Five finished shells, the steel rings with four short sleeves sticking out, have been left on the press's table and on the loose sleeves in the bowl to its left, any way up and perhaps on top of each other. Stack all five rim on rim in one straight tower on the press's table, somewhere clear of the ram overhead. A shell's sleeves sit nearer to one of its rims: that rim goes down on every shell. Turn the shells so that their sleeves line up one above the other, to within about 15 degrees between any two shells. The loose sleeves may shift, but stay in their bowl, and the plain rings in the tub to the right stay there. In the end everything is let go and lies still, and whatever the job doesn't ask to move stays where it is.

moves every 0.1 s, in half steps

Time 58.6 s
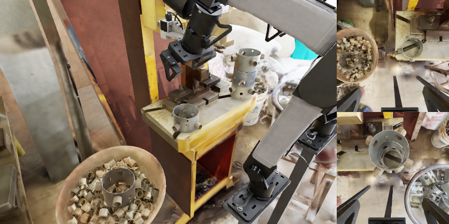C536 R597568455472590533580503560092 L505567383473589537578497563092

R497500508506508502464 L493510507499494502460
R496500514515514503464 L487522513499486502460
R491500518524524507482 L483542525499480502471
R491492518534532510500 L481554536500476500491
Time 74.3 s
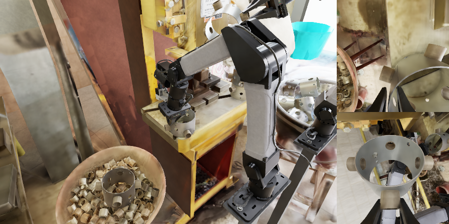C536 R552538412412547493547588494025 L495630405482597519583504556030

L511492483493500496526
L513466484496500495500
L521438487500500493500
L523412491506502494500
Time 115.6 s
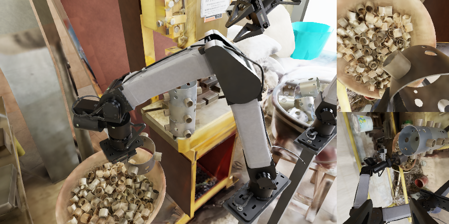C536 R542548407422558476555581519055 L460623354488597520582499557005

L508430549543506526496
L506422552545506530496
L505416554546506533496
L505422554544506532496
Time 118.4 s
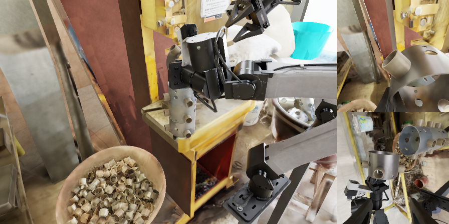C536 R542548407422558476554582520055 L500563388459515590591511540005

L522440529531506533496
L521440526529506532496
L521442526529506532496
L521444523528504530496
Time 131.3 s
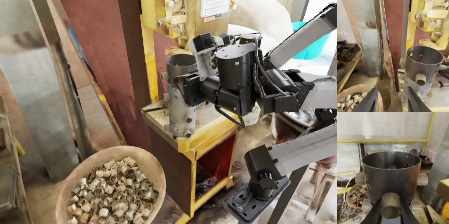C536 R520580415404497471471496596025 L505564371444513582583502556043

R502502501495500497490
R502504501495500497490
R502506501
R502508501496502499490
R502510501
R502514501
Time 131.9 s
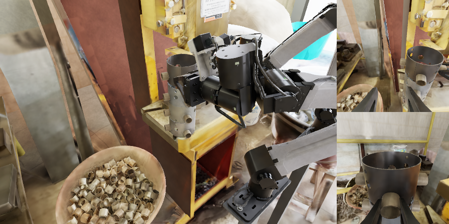C536 R520580414404496471471496596025 L505564371444513582583501556043

R501512503495502497490
R499508502495502497490
R499504502495502497490
R501504503495502497490
R501504503495502497490
R499504502495502497490
R499504502495502497490
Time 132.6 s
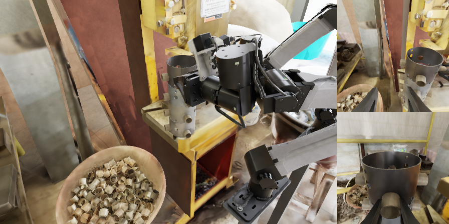C536 R520581414404496471471496596025 L505564371444513582583501556043

R500504500
R500504500
R500504500
R500504500
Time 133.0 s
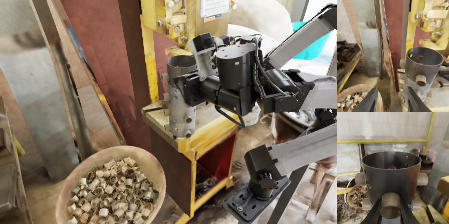C536 R520581414404496471471498596025 L505564371444513582583501556043

R500504500
R500504500
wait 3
R500530500493500488531
R502558501488500478531
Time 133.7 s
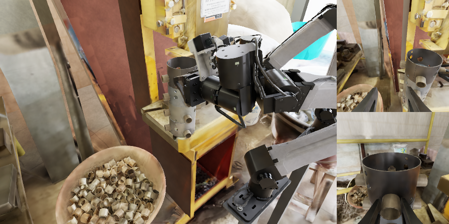C536 R520581414404497471471498596042 L505564371444513582583501556043

R514534500493498486526
R528512497496496495500
R549522506493498488500
R565530514492500483500
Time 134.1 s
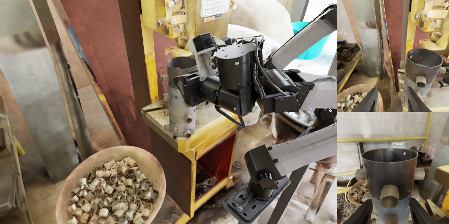C536 R524583416404498473473500596055 L505564371444513582583501556043

R570544513491510470500
R569566508490516457500
R573578505487518448500
R580586517487522441500
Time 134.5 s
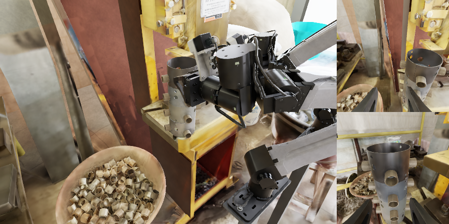C536 R533583417402505479479503598055 L505564371444513582583501556043

R563584518487518448500
R561572528484512451488
R561558538482508455488
R553542535484504463493
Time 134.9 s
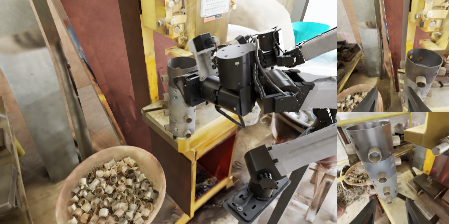C536 R543589426403524492495510599044 L505564371444513582583501556043

R554522531487502470500
R556524525486500471500
R561530528482502469500
R568534528483506467500
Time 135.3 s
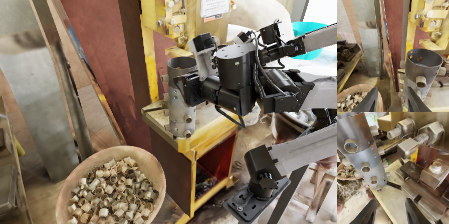C536 R551591436407536500505513599044 L505564371444513582583501556043

R572536522482506466500
R571536516481506468500
R571540516480508465500
R571548516478508464500
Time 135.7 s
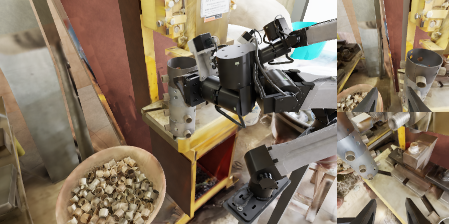C536 R561594444412547507516516597044 L505564371444513582583501556043

R568552517478510464500
R572558522477512463500
R575558524478512461500
R562544515481508468500
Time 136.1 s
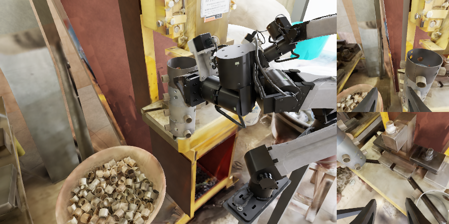C536 R571599451421560513529517594044 L505564371444513582583501556043

R560542514479506470500
R560542514478506468500
R565546522476510465500
R565546522476510465500
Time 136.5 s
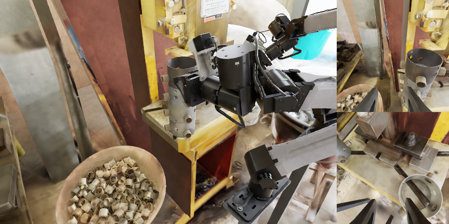C536 R579603459431570517538515591044 L505564371444513582583501556043

R559546515476508465500
R555546510476508465500
R548546508476506465500
R544544505474506466500
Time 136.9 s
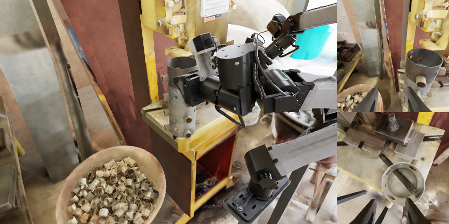C536 R585608466444580519546512588044 L505564371444513582583501556043

R535542502474504466500
R525542495475502469500
R522540493475502469500
R520538492474504471500
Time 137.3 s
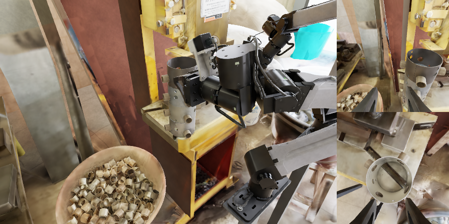C536 R588611471454587519551508586044 L505564371444513582583501556043

R517536492474504473500
R516534491473504475500
R515534488475504476500
R513532484474504478500
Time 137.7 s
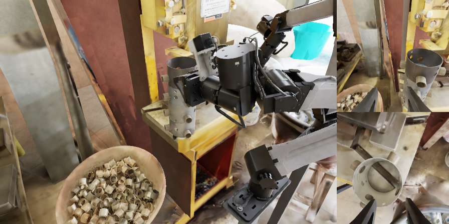C536 R589614476464592519554504584044 L505564371444513582583501556043

R513530484477504480500
R512528489479502481500
R510524492482502483500
R507522493483502486500
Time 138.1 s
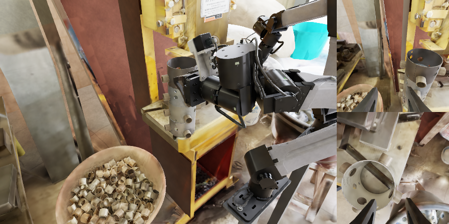C536 R590615479470593519555501583044 L505564371444513582583501556043

R507522490483502489500
R506520484484500492500
R504522483484500492500
R503520485486500493500
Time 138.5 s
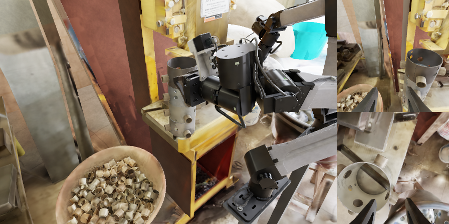C536 R590616481473594521556498583044 L505564371444513582583501556043

R499518490487500494500
R498518492486500496500
R498516492486498496500
R499516487486498496500
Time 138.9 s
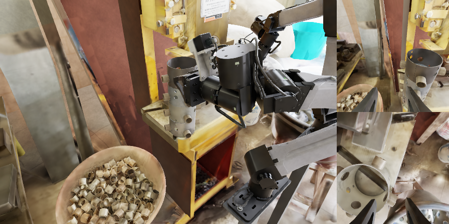C536 R590616483473594521557498582044 L505564371444513582583501556043

R501518484486498496500
R501518481486498496500
R501518481485498497500
R501518481485498497500
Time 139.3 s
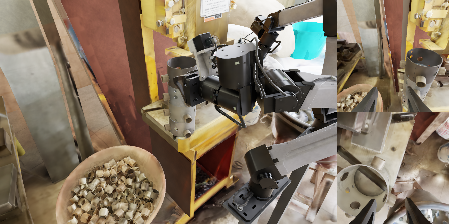C536 R590617483474594521557498582044 L505564371444513582583501556043

R502516479485498497500
R502510479488498497500
R501506481491498499500
R500502486493498500500
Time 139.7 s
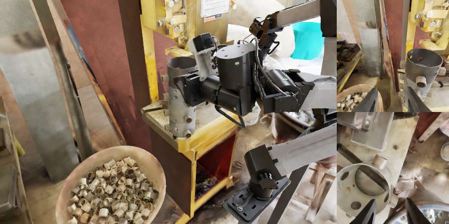C536 R590618482475595517556500583044 L505564371444513582583501556043

R502502489
R502500494
R499500497
hold
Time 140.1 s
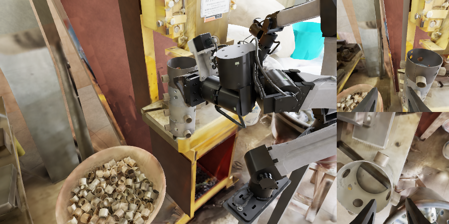C536 R590618481475596515556501583044 L505564371444513582583501556043

hold
hold
hold
hold
hold
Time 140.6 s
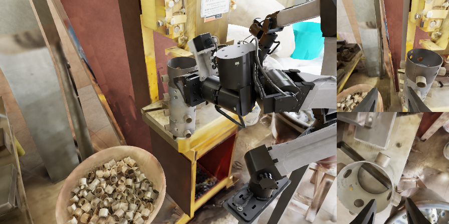C536 R589618481474595515556502583044 L505564371444513582583501556043

hold
hold
R497516508504500498500 L502506504499498490512
R495532511 L503510507499496480512
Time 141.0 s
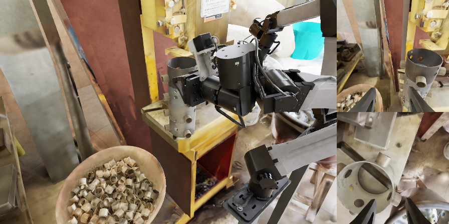C536 R589618481474595515556502583044 L505564372444514582583500556052

R495552511 L513510513498496467507
R494566513503502495500 L521502519498496460500
R492562512 L533492527495498453500
R491548513504502498500 L538494533495500446500
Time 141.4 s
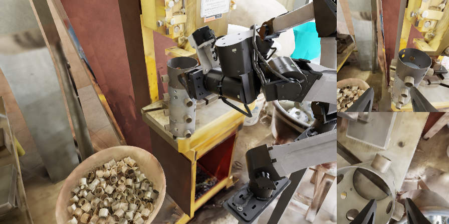C536 R588626481475596513555503583044 L510562376450522584584489553055

R496532514506502499500 L543494536494500441500
R498526511 L548494537490500438500
R501522506502504497500 L551490536489500437500
R502520501 L551488536489500437500
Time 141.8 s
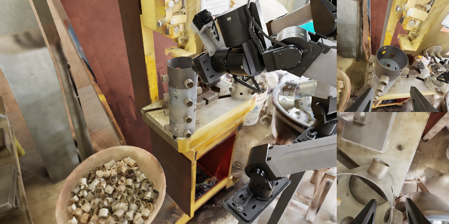C536 R587628482474596514555503583044 L518558384462534586583471548055

R503518499 L552488534488498439500
R503514499 L553488535488498439500
R504514501 L557484538487500441500
R504514501 L557480540487500441500
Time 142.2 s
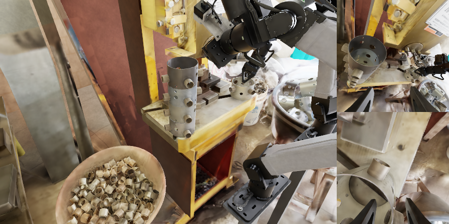C536 R587629482474596514555503583044 L529552392481547587574449543055

R504512501 L559478542485500442500
R505508503 L561478543486500445500
R504504505 L541488525488496461500
R505504503501500498460 L539486524488496463500
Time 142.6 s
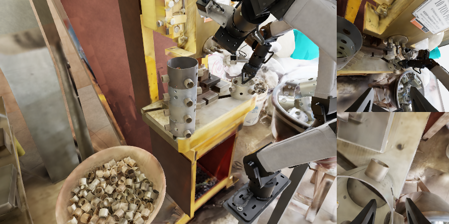C536 R587629482475596515556502583033 L538549400498554584561434544055

R504504501499500497460 L542484528488498463500
R503502499498500499478 L555470537489504462500
R502502497498500499493 L555470537491504463500
R502502497498500499493 L553478533490504465500
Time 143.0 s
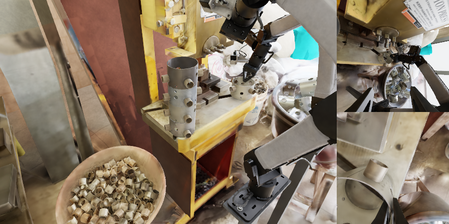C536 R587630483476596515556501583007 L546544406510556582551426544055

R502502497498500499493 L553480528490506465500
R503474492496500499493 L550480526491506467500
R504444486494500498493 L550478526492508468500
R505442489494500498493 L539486517494506477500
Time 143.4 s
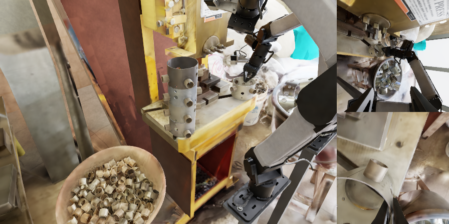C536 R588629482478597513557502582007 L553541411520557580541421545055

R498442499499498502493 L536486514493506478500
R492450509507498504493 L536486514494506479500
R492458509507498504493 L538482518494508479500
R492458509507498507493 L538486518493508481500
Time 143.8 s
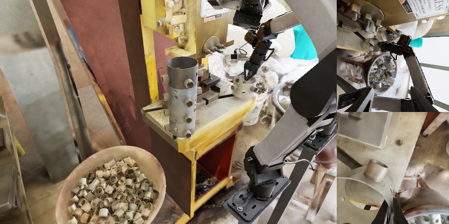C536 R589627482479597512557502582007 L557540413526556579536419546055

R492458509507498507493 L534486518493506481500
R490458508507498507493 L532488517492506483500
R490458508507498507493 L529490514494506484500
R490458508507498507493 L527490513493506486500
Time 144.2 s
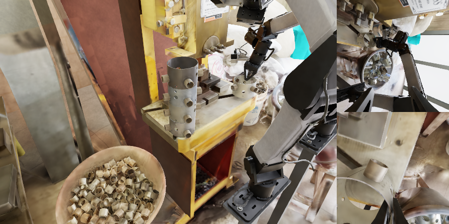C536 R589627482479597513557502582007 L561537416532555577530417547055

R490458508507498507493 L524492511494504487500
R490460508507498507493 L521492512496504488500
R492466502507500514493 L519494511495504489500
R489470498507502522493 L517492511496504492500
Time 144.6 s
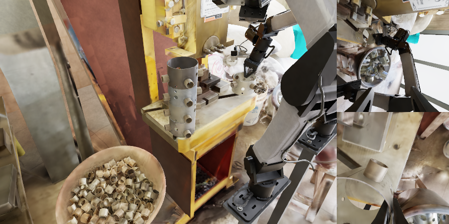C536 R588623483477596515557501582007 L563537418534555576526416549055

R484462492511500531493 L515494510499504494500
R481458482513500535493 L513498506498504496500
R477442480521500545493 L511500502
R472426481528498552493 L511500502
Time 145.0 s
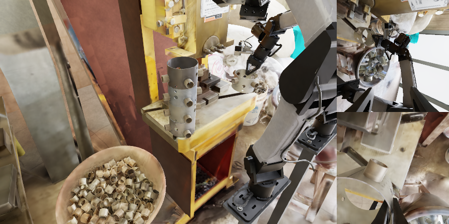C536 R587617478465592519556504583007 L563536418535555576525416549055

R469412482533498558493 L511500502
R468402483534498561493 L509500504
R469428496527498549493 L508500503
R468426493527496549493 L505500503
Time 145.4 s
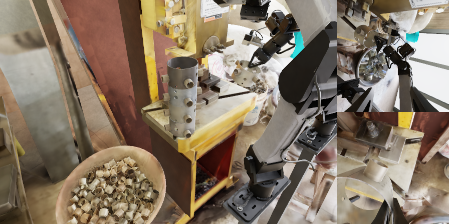C536 R586605474447579530555505583007 L564536419536555575525416549055

R472424488528496552493
R478438490523496544493
R477418487528494548493
R476408489533494551493
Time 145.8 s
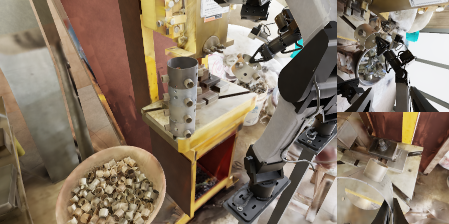C536 R585597470435566537554507584007 L564536419537555575525416549055

R479428491527494542493
R481416485529492546493
R482406483533492551493
R486426486527494542493
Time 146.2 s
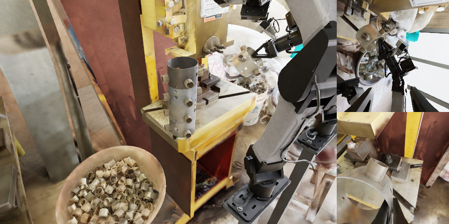C536 R585589466425551543554508584007 L564536419537555575525416549055

R486412481532492545493
R487400479536490548493
R490422486531492540493
R491408482534492542493
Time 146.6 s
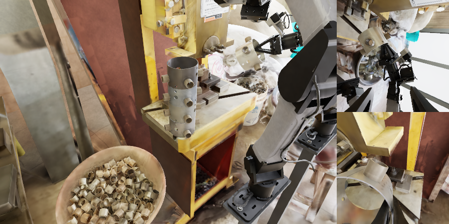C536 R585580462418534547552509585007 L564536419537555575525416549055

R492398480538494544493
R494416484532494538493
R490404479536494540493
R483396475539492543493
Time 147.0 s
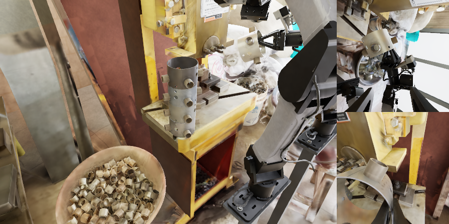C536 R584571459414516549551508586007 L564536419537555575525416549055

R485410476535494538493
R491396474537498542493
R497390476539504545493
R502406482534506539493
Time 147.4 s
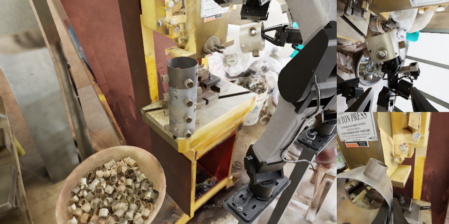C536 R582561455412497548547508588007 L564536419537555575525416549055

R506410484534508539493
R511414488531510537493
R511422488529510536493
R512428489526510534493
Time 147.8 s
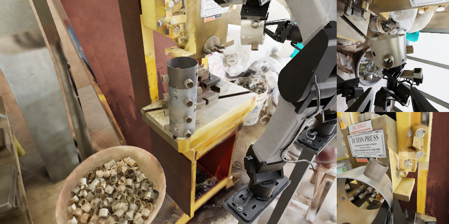C536 R581554452413483546546507589007 L564536419537555575525416549055

R509434489522508529493
R508442491518506524493
R507450493514506522493
R507452493514506519493
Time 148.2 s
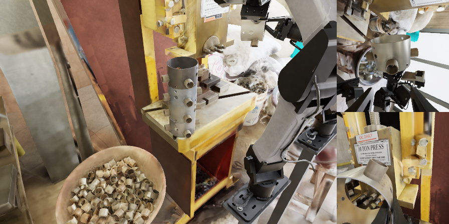C536 R579551451413478544543508590007 L564536419537555575525416549055

R504454493512504515493
R502456494509502511493
R505456496509504511493
R507456497509504511493
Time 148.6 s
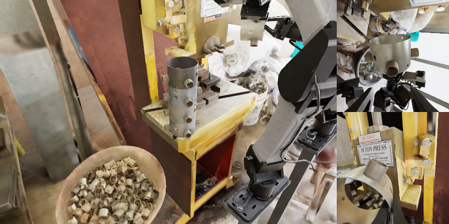C536 R578550450412478543542509590007 L564536419537555575525416549055

R508460498509506511493
R508460498511506512493
R508460498511506512493
R510460499511506512493
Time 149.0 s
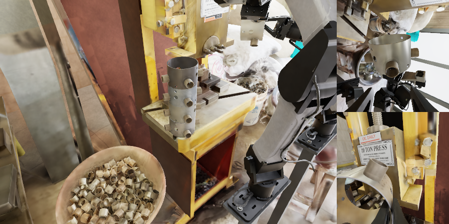C536 R578550449412478542541510591007 L564536419537555575525416549055

R510460499512506511493
R510462499513506509493
R508466498514506507493
R507476497513504506493
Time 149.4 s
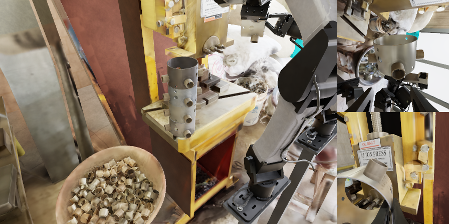C536 R579547450414475544543509590007 L564536419537555575525416549055

R504484498509502504493
R501492498
hold
R499506502
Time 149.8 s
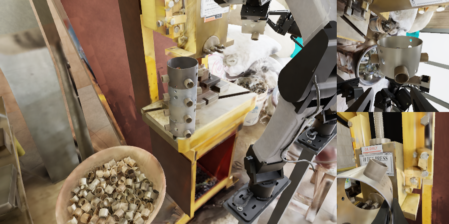C536 R579544449414471543543506590007 L564536419537555575525416549055

R498508503
R499508504
R499508504
R498508503
R498508503
R498508503
R498508503
R499508502 L494492508502492501500
R499508502 L490486515502484501500
R499508502 L496476531506480502500
R499506502 L500466543512478501500
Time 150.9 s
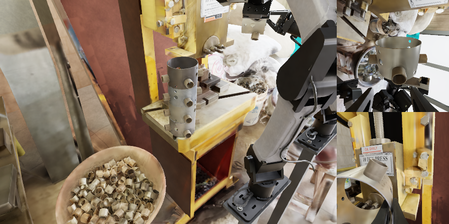C536 R579544449414471543543506590007 L566535420535555576524417550055

R499506502 L503480543510484499500
R499506502 L499494538507488500500
R499506502 L496502531504490501500
R499506502 L497510527503492499500
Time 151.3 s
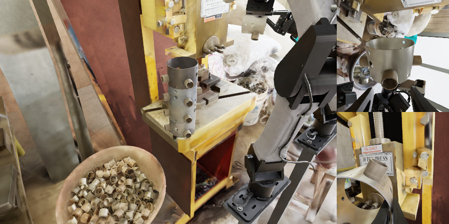C536 R579544449414471543543506590007 L568534424533554578523416548055

R499506502 L498516525
R500506500 L499516523498496499500
R500504500 L503510521
R500504500 L502504518
